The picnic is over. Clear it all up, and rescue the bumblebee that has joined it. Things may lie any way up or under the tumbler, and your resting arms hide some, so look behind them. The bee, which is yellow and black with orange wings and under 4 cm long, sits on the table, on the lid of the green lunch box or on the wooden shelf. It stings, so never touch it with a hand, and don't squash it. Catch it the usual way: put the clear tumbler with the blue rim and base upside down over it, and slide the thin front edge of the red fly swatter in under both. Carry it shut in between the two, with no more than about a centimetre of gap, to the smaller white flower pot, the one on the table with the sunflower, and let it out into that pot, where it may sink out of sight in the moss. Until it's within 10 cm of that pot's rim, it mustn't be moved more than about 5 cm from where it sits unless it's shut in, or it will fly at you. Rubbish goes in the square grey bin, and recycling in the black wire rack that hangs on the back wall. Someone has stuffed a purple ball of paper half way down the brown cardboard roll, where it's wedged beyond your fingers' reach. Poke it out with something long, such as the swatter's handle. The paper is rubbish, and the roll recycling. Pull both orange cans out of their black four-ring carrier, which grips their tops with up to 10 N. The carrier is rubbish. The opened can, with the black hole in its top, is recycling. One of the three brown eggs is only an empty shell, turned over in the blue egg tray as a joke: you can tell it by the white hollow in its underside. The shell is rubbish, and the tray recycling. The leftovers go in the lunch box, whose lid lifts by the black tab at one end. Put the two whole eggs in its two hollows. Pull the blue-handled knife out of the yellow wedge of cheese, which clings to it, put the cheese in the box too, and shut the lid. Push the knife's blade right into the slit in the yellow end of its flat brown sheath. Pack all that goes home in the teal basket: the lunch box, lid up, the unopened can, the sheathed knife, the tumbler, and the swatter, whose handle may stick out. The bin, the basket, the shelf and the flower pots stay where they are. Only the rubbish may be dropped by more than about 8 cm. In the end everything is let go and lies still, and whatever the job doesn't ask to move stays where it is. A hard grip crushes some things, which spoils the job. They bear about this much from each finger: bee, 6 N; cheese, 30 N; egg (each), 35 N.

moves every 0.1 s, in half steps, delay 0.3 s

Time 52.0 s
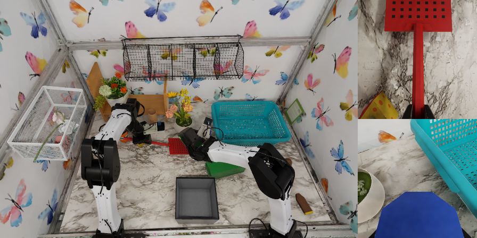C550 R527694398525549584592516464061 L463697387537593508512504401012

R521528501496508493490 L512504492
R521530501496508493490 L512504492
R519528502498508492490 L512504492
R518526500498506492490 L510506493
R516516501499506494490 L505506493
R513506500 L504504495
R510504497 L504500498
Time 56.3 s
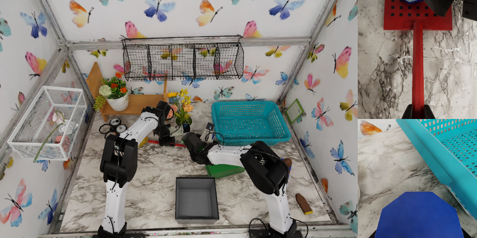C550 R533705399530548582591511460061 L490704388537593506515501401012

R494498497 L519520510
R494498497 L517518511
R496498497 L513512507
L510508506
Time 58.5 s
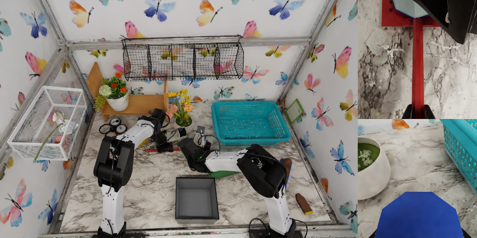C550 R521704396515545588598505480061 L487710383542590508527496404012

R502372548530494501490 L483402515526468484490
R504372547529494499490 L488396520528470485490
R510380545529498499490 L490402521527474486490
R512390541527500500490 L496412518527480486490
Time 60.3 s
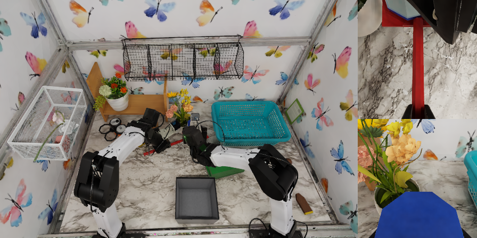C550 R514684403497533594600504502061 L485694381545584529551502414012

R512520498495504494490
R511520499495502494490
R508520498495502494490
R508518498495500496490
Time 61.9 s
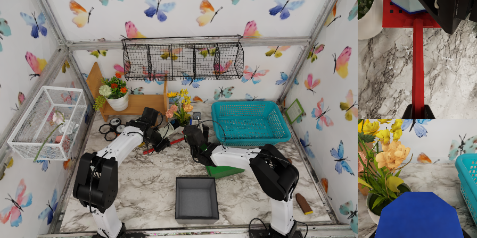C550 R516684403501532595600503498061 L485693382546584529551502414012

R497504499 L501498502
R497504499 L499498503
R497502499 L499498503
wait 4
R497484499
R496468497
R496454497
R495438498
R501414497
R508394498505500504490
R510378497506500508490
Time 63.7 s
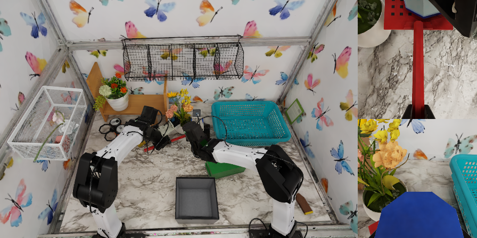C550 R518680402504539592600495498061 L486691384549581533551504414012

R490396507520500521490 L490522476488500508490
R489394510523500522490 L492520480490500507490
R488390511524500524490 L493518481492500506490
R489396510524500524490 L495516487494500505490
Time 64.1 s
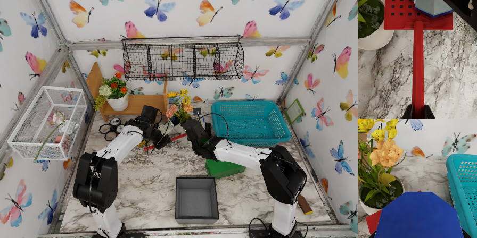C550 R519680401505542590600491499061 L486690385549581533551504414012

R492420506519500519490 L497512490
R494458505513500511490 L498506496
R497494504
R498514501
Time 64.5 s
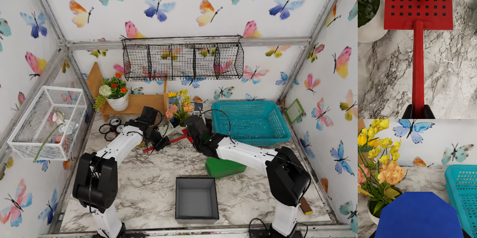C550 R519669402502536593600499498061 L485692383547583531552502414012

R500518500
R500518500
R501520502
R500520500
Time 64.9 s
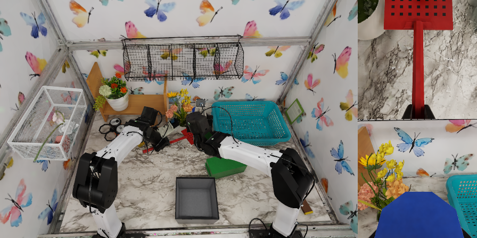C550 R518664403500532595600504498061 L484693382546583530552502415012

R500518500
R500518500
R502518499
R502514499
R502508499
hold
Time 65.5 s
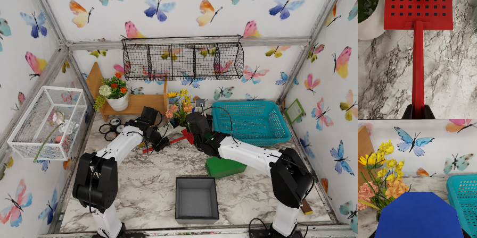C550 R518664403501532595600503498061 L484693382546583530552502415012

hold
hold
R531496509500510500490
R560492516500518500490
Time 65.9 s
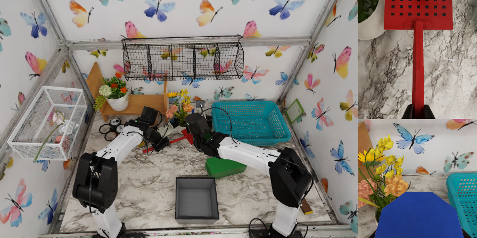C550 R518666403501533595600502498061 L484693382546583530552502415012

R575490520499524498490
R586498523498526501490
R587504520501528502490
R587512520502528504490
R571506515503522505490
R568504519504522507490 L496494505500500496490
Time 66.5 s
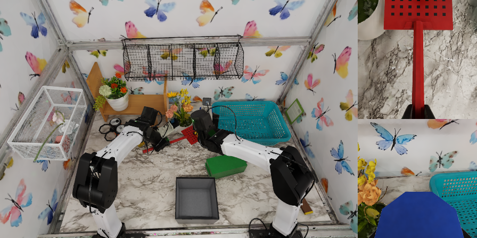C550 R530668408514534593599499486061 L484693382546583530552502414012

R567506522505524506490 L489488510
R576512526505526504490 L483482515498500492490
R563516522502524504490 L484480517498500492490
R567520522502524504490 L481482519495498491490
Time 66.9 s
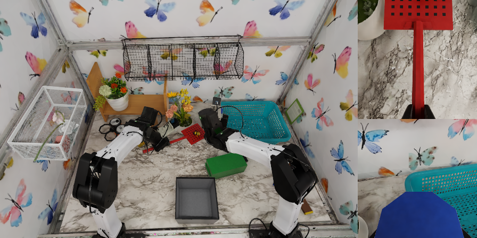C550 R541671411524535591597498476061 L484693382546583530551502414012

R570520522502524504490 L479492515492498493490
R580516524502526504490 L477500512487498493490
R564512519504522503490 L480502508487498493490
R566512520505524504490 L488496506484498490490
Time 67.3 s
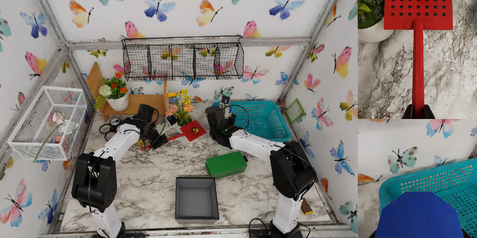C550 R552674415535534587593498464061 L482690385548582531552502415012

R568510523505526504490 L494490505479500490490
R576512526505528504490 L497486508474500489490
R562504524506522503490 L497490504477500490490
R566496524509524504490 L494494497474500489490
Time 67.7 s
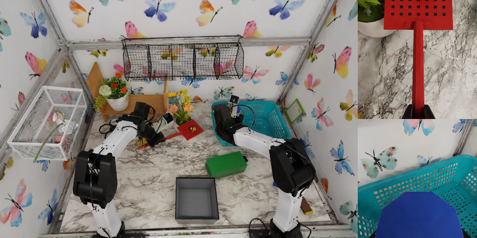C550 R565678418546535582588497452061 L479689387550582527553496415012

R567492529509526504490 L494494492471500488490
R574494534510528506490 L494490497469500487490
R557494527509522504490 L495494496474500489490
R565492525508524503490 L495496491475500490490
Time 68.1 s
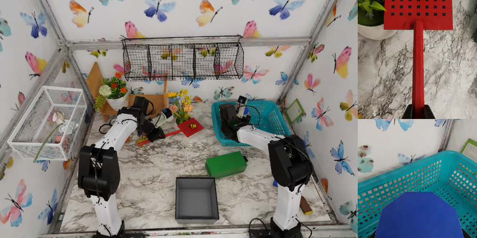C550 R576682421555535576582496443061 L479687389552582522553488416012

R567488530508526503490 L496498488475500490490
R574484538511528503490 L495496494477500490490
R559486528511522503490 L495498494479500490490
R567496522505524502490 L494498492478500491490
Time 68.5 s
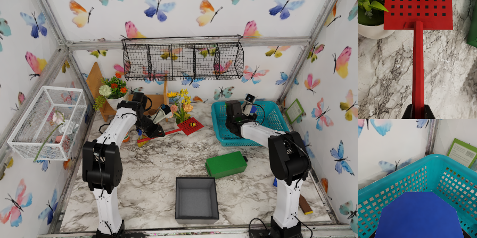C550 R587684425563534569574498433061 L479685390555582514552480417012

R569504521504526503490 L496496493477500490490
R573506528504528503490 L495494496477498490490
R571514524503526501490 L493496495471498488490
R575518520502526499490 L493494495469498487490
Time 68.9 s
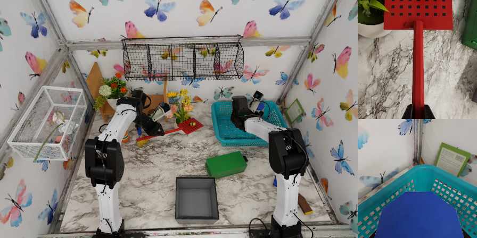C550 R600684431572532561565501424061 L479684391557582509551473419012

R554538504497520499490 L494496492474498489490
R531554491496514500490 L495500482478498491490
R511562487496508500490 L498500479482500491490
R499564489 L499500485486500494490
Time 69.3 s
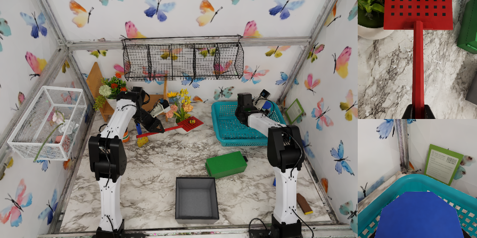C550 R610688435578532553556501417061 L478683393559580504551467421012

R499562494 L497500490489498492490
R498544496 L496502493490498494490
R499532498 L496504493491498496490
R497522499507502501490 L497506495492500497490
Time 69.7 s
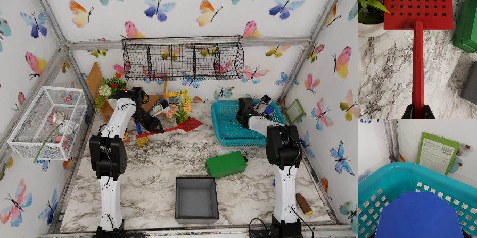C550 R613698433580534549553498415061 L478683392560580501550463422012

R497520499
R499524498
R499522498
R496510502 L498502501501498502490
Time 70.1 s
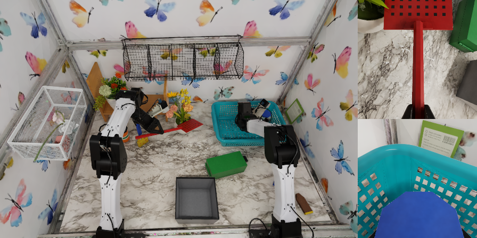C550 R613703433580534549553498415061 L477684391562578498550458424012

R496502505503500501490 L496508500
R494500505 L496514500499496503490
R494500505 L495512498
R494500505 L496504500
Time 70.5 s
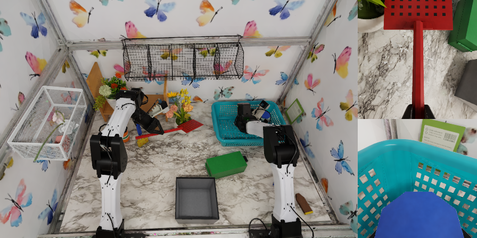C550 R613705433580533550553500415061 L478684391562578497549457424012

R494500505
R496500505
R496500505
R496500505
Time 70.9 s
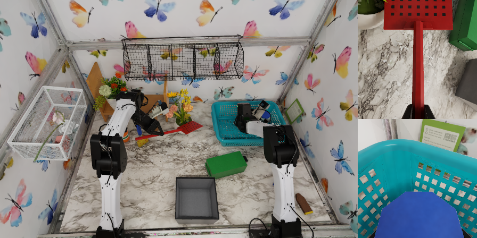C550 R613705433580533550553500415061 L477685390562578496550456425012

R494500505 L498494501
R496500505 L498492501
R496500502 L497490499
L497492499
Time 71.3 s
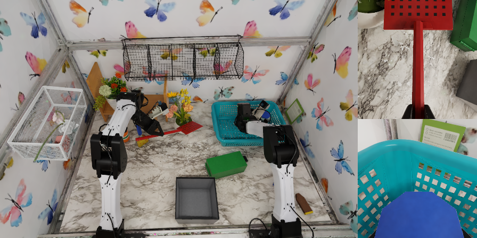C550 R613705434580533550553500415061 L477687391562578496550456426012

L497494499
hold
hold
hold
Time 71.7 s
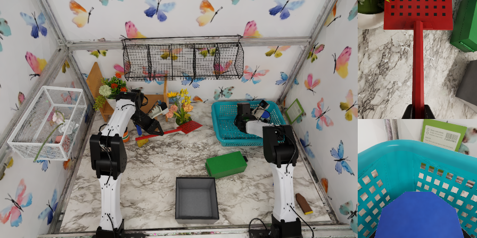C550 R613705434580533550553501415061 L477685391562578497551457426012

hold
hold
R500498500503500501514
R500498500502500499511
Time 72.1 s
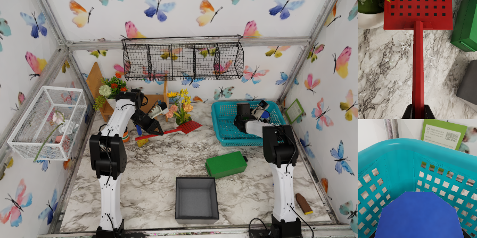C550 R613705434580533550553501415061 L477685391562579497551457426012

R500498500502500499510
hold
hold
hold
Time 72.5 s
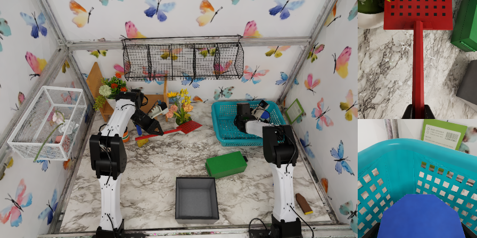C550 R613705434580533550553501415072 L477685391561579497551457426012

L482492478504502500490
L465484455506502499490
L459480447508504498490
R501504497 L459494451522510495490
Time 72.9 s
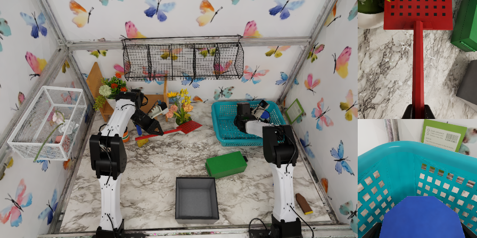C550 R613704434580532550553502415072 L477685390561579497551457426012

R501504497 L464522456534518492490
R500504496 L470552459540526491490
R501504497 L475560473549530486490
R501504497 L479558486557532484490
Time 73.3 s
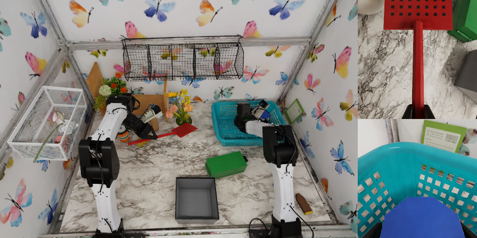C550 R613704435580532551553502415072 L469685380562579500550461423012

L483554489559534483490
L484550490561534482490
L485548488562534481490
L486552487556532482490
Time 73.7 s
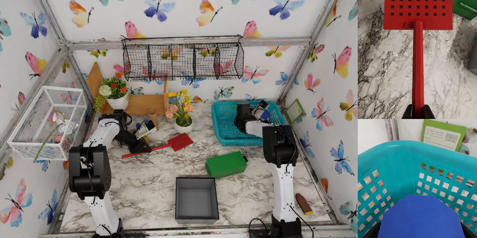C550 R613705434580532550553501415072 L463697372565576506539474412012

L490550489548528484490
L499530498538522487490
L508530503526516489490
L511534503514510488490
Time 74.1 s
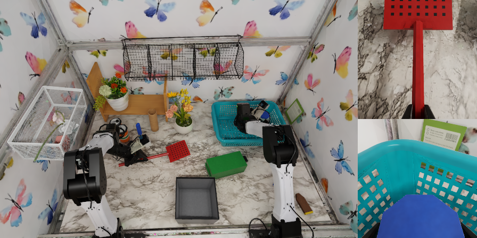C550 R613705434580532550553501415072 L459705368570570513527491404012

L511540499506506490490
L511538494499504489490
L510536493497502490490
L510532493495502491490
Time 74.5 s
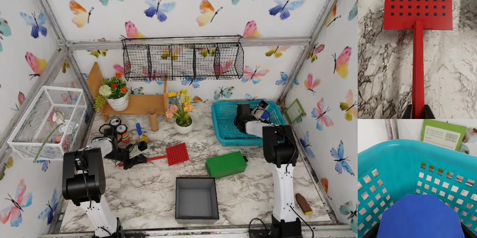C550 R613705434580532550553501415072 L458710369572567518520506402012

L509534491493500490490
L511534490491500491490
L510534488491500491490
L509534486491500491490
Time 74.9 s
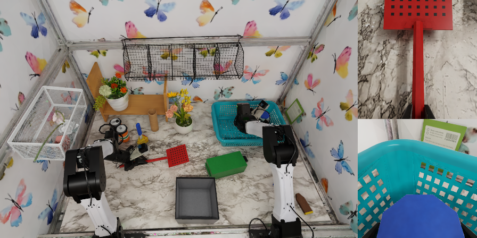C550 R613705434580532550553501415072 L458713370572567519519507402012

L509530486491500491490
L509526486491500491490
L509520486491500491490
L509518486491500491490
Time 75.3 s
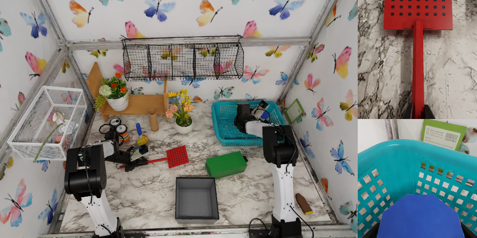C550 R613705434580532550553501415072 L458716370572567519519507402012

L511518486491500491490
L511518486491500491490
L509514486491500491490
L507504492495500494490
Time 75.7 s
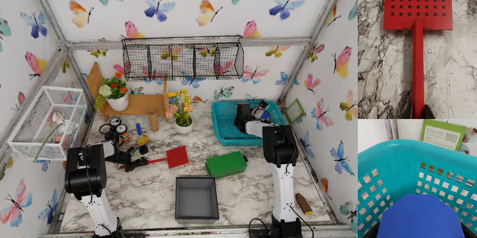C550 R613705434580532550553501415072 L458716370572567519519507402012

L504500495
L504500495
L504502495
L503502496
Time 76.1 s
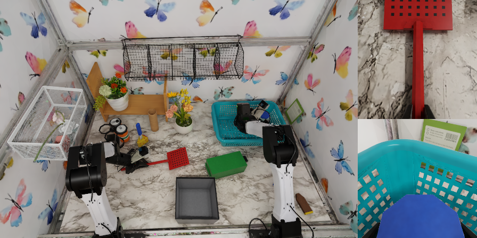C550 R613705434580532550553501415072 L459718369574566517519504402012

L503504496
L503504496
L503502496
L503502496
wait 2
